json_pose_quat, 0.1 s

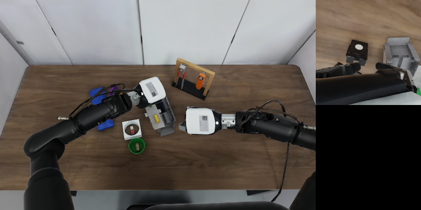R 377 -99 116, 38 3 -92, -19 98 -4, 27, tips -46 134 168, -43 176 166, -39 123 101, -55 122 97, -76 121 92. L 467 55 118, 21 16 -96, 32 -94 -9, 9, tips 27 143 171, 25 167 171, 27 120 107, 46 120 106, 66 124 106. Camera 71 40 828, 47 -2 -88, -4 -100 0
{"right": {"position": [0.377, -0.099, 0.116], "rotation": [0.195, -0.100, 0.976, -0.003], "gripper": 0.027, "thumb": [-0.046, 0.134, 0.168], "index": [-0.043, 0.176, 0.166], "middle": [-0.039, 0.123, 0.101], "ring": [-0.055, 0.122, 0.097], "little": [-0.076, 0.121, 0.092]}, "left": {"position": [0.467, 0.055, 0.118], "rotation": [0.065, -0.979, -0.157, -0.117], "gripper": 0.009, "thumb": [0.027, 0.143, 0.171], "index": [0.025, 0.167, 0.171], "middle": [0.027, 0.120, 0.107], "ring": [0.046, 0.120, 0.106], "little": [0.066, 0.124, 0.106]}}

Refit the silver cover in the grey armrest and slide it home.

{"right": {"position": [0.367, -0.102, 0.116], "rotation": [0.168, -0.117, 0.979, 0.006], "gripper": 0.024}, "left": {"position": [0.475, 0.033, 0.115], "rotation": [0.063, -0.980, -0.145, -0.122], "gripper": 0.000}}
